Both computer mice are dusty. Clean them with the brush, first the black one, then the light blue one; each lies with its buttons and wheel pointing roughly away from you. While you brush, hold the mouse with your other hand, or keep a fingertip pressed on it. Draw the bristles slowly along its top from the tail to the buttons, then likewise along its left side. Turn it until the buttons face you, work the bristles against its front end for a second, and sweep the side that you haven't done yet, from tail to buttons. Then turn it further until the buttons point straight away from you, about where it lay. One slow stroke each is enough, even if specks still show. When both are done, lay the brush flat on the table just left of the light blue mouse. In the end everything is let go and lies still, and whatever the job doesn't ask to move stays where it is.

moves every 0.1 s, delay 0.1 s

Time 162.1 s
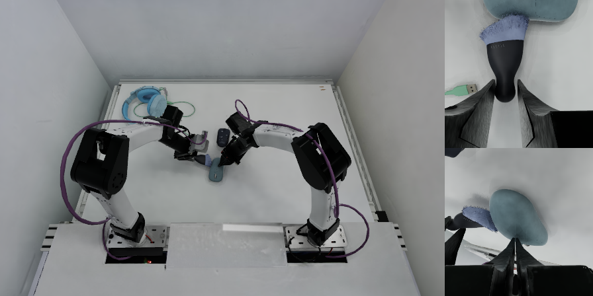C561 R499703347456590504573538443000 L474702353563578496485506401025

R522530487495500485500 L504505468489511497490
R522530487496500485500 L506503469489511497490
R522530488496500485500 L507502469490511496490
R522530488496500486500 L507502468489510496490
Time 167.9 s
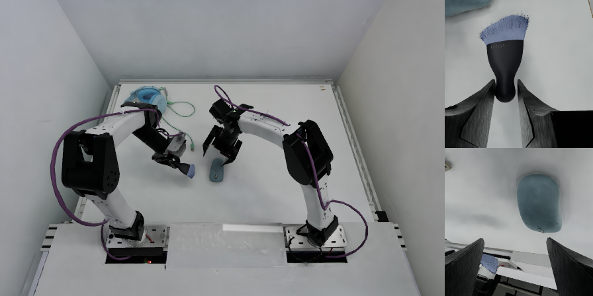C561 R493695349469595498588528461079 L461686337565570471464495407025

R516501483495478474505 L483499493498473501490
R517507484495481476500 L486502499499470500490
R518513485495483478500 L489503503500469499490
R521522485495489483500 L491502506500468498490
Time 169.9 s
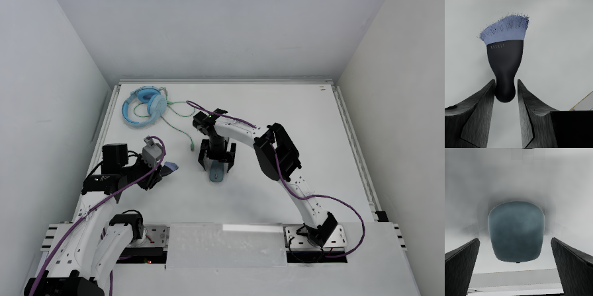C561 R496710344501599489599498488088 L445687328546571553576500435025

L489499512502482501490
L490497514503487501490
L493499514503492501490
L494498513503494501490
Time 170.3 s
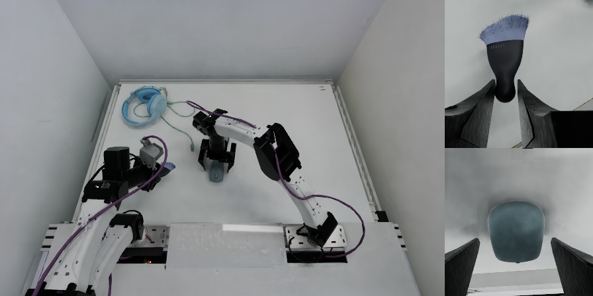C561 R496710344501599489599498488088 L444687327538572559584499446025

L495497513504495501490
L496497512504496501490
L497497510503498501490
L499498507
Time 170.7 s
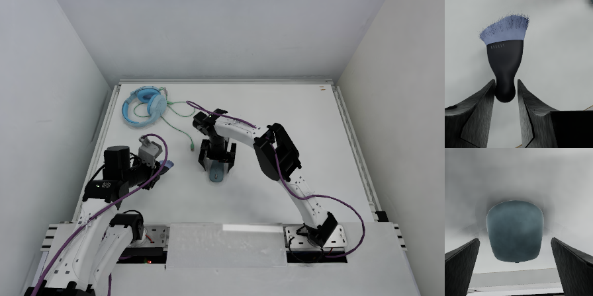C561 R496710344501599489599497488088 L443687329535571561586501449025

L500499503
hold
L501498500
hold
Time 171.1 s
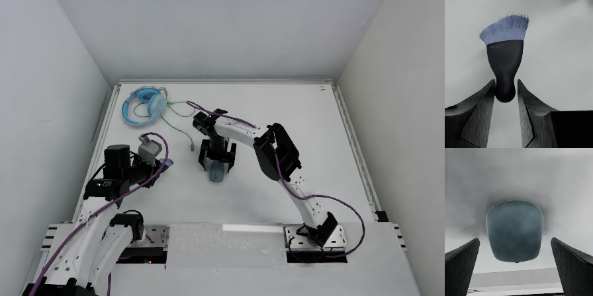C561 R496710344501599488599497488088 L442687331534570562587502450025

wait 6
R499499500500500501460
R499499501500500501460
R499499501500500501460
R499499501500500501460
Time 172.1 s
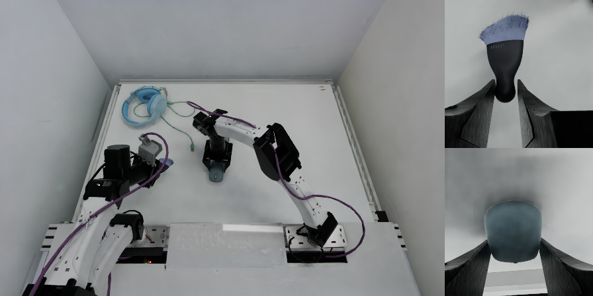C561 R496710344502599488599497488056 L442687331534570562587502450025

R499499501500500501460
R499499501500500501460
R499491501506500500490
R500484500512500499490
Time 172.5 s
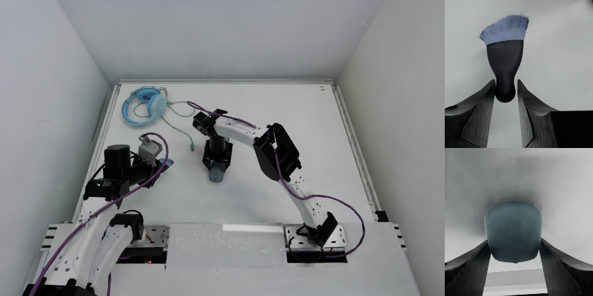C561 R496710344502599488599497488056 L442687331534570562587502450025

R500484500512484500490
R497485503510468502490
R493490508507450504490
R496495510505437503490
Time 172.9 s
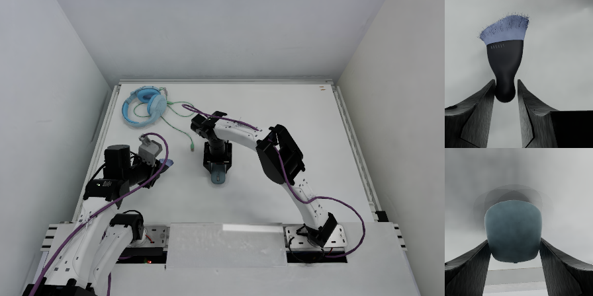C561 R498707341503600494600497503056 L442687330534571562587502450025

R497498510504428502490
R501505506503423499490
R504511503501421497490
R505512503501420496490
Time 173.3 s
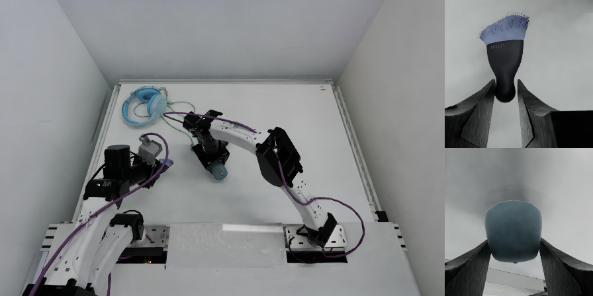C561 R495703343498600500584502554056 L442687330534571562587502450025

R503511505501420497490
R502510507501420497490
R502510506501420497490
R501508506501419499490
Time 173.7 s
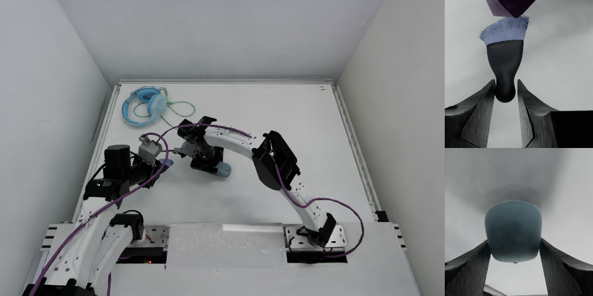C561 R497704342500600498526502597056 L442687330534571562587502450025

R498503508502419501490
R494495510502419504490
R488489512503419506490
R486490512502419507490
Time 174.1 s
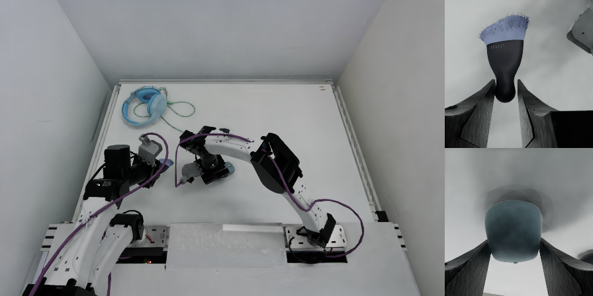C561 R501709341506600494446508584056 L442687330534571562587502450025

R487493510502424506490
R488495508502429504490
R489501507508448502490
R490506508514464501490
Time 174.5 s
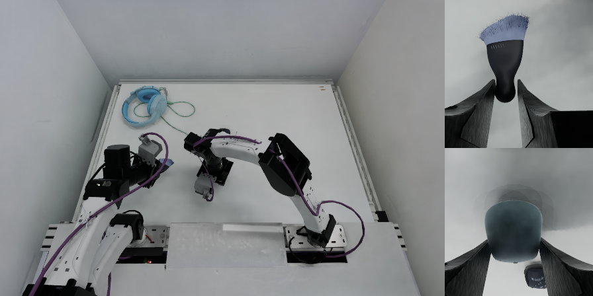C561 R500708342504600496405506531056 L442687330534570562587502450025

R491506508514480502490
R488503508511488502490
R488501509507494503532
R491500508504497503532
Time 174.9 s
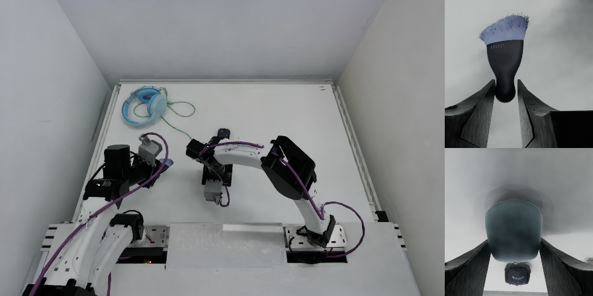C561 R500710343505600505401505509057 L443687330534570562587502450025

R494500505503498502530
R496501504
R497501503
R498501502
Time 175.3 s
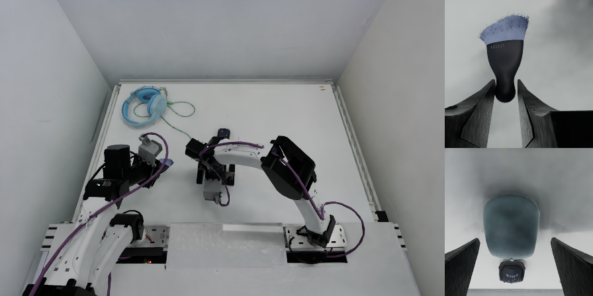C561 R498709344502600507400502507087 L443687330534570562587502450025

hold
R500486500
R500471500
R500456500
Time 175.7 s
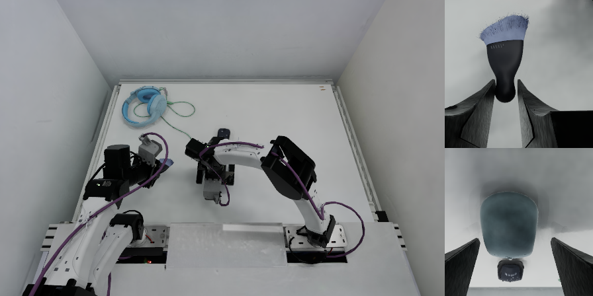C561 R497709345502600508400502507087 L443687330534570562587502450025

R498443501
R498452500501517502500
R502469498500534503500
R506487496498554503500
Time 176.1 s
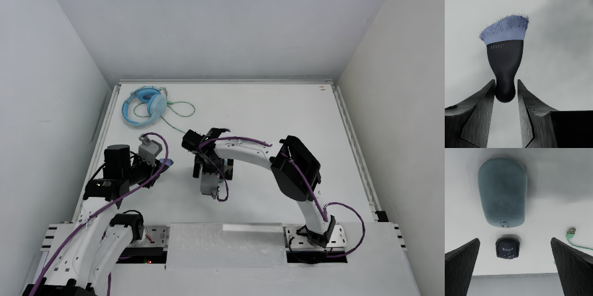C561 R495698346500599510400499508087 L443687330534570562587502450025

R508498494497568504500
R507504495497577505500
R507510494496582505500
R508511493496584505500
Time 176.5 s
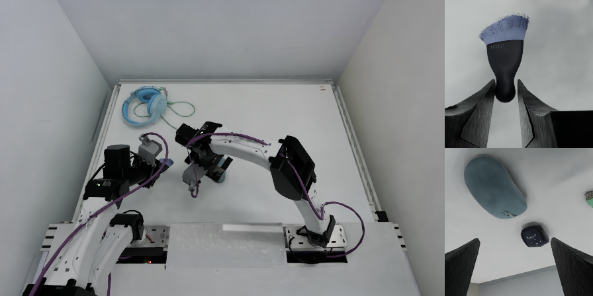C561 R495692346498599512422491562087 L443687330534570562587502450025

R508509494496586506500
R507507495497581506500
R507506496497576506500
R506506497497555503500
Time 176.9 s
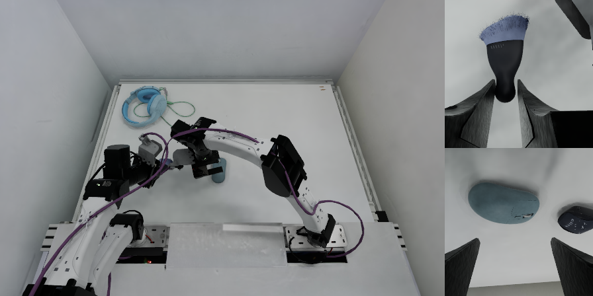C561 R495693345499599511475489596087 L443687330534570562587502450025

R504507496497536501500
R502508496497520499500
R501508498497512499500
R500508499498508499500
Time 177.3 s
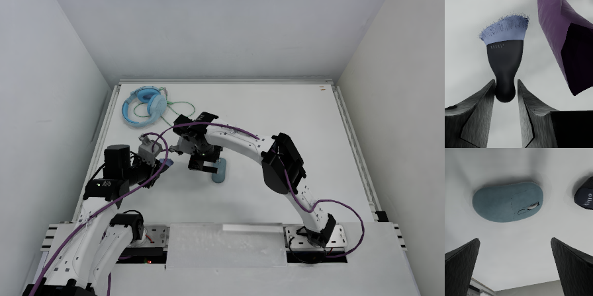C561 R497693344501599511518489598087 L443687330534570562587502450025

R500507500498506499500
R500507500498504499500
R500504500
hold
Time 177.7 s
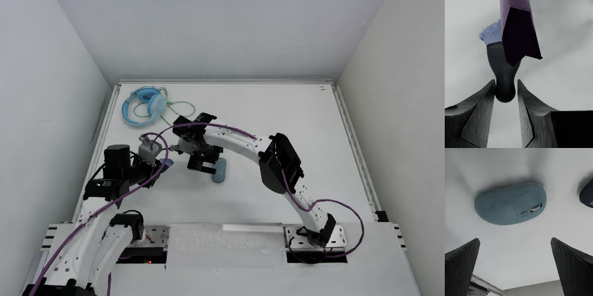C561 R497694344503599510523490597087 L443687330534570562587502450025

hold
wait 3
R506494500
R512490499
R524481497 L506502501501498499490
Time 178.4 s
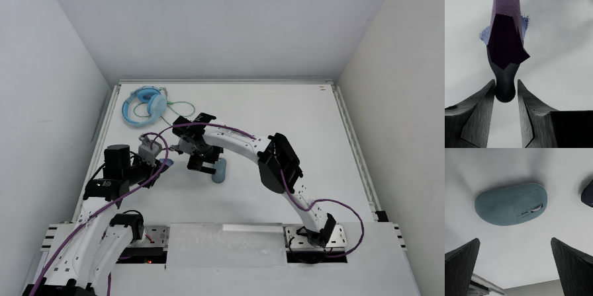C561 R497695344503599510524490597087 L443687330534570562587502450025

R534473494 L512503503502497499490
R539462494502503504500 L521506505503493499490
R538455495504507507500 L524512508503488499490
R528464496503506507500 L515515508501486499490
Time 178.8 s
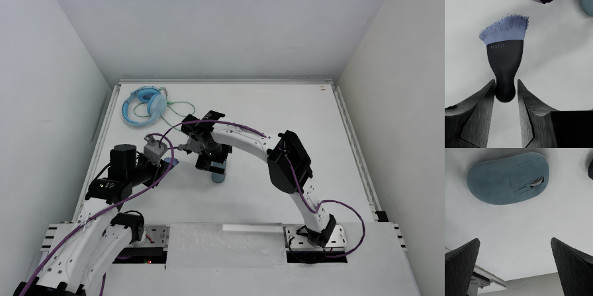C561 R507690342506600508527491596087 L449685331538568563584502446025

R521475497503510508500 L516521510501481499490
R516486497502513508500 L518522513502477499490
R515493495501514506500 L521522512503479499490
R511490497503516508500 L523520514505477498490
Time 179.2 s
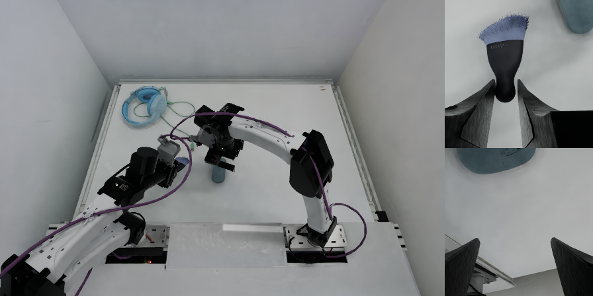C561 R515683341502600509536491593087 L460688331536567565587502450025

R508487500504518510500 L521517519508474498490
R507487499505516510500 L518514518508476498490
R508487500505518511500 L518513517509477497490
R507489500505518511500 L513507519509478496490
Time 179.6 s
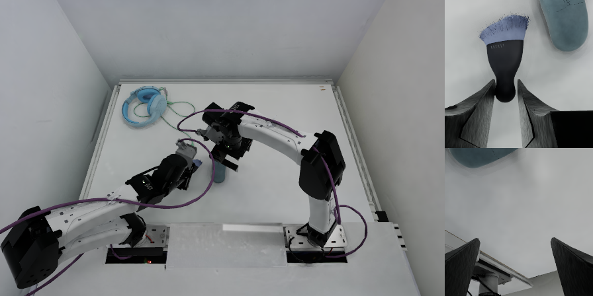C561 R518681341499599510550491586087 L470695333528568568591503459025

R506491500504517510500 L512501520511479495490
R506490501504517510500 L509502517509484495490
R505491501504517510500 L504501517509486495490
R505492500504516510500 L500502515508488496490
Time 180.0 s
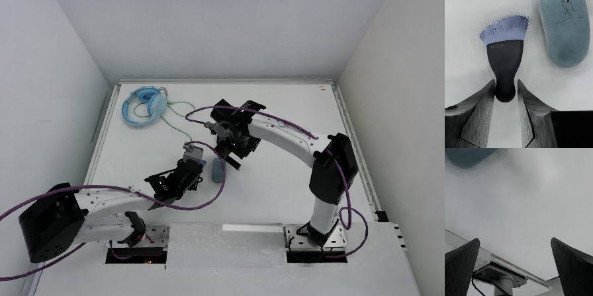C561 R521679341495599513564493577087 L475699335520566573595504470025

R503492500504512508500 L498502512507490497490
R502492501504511508500 L495504508506492499490
R502493501504510508500 L492506506505493499490
R504494500504511507500 L490509505504494500490
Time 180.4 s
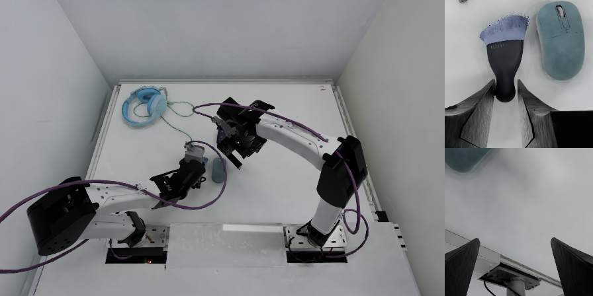C561 R523678340492599515573495568087 L477700337520562576596502473025

R505493501504511507500 L488513503503494501490
R503492502504510507500 L486516501502494502490
R501494502504507506500 L484515500501494503490
R500496502504505505500 L484512499502494503490
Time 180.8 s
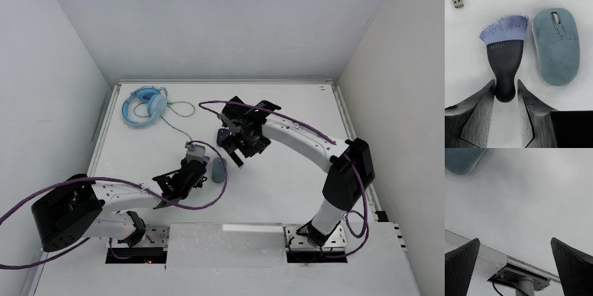C561 R525677340491598516579497562087 L479700338521560577596500474025

R498497501504503504500 L484509499502494503490
R498497501503502504500 L483509499502494503490
R498496501503501504500 L483510499501494504490
R499496501503501504500 L482510498501494504490
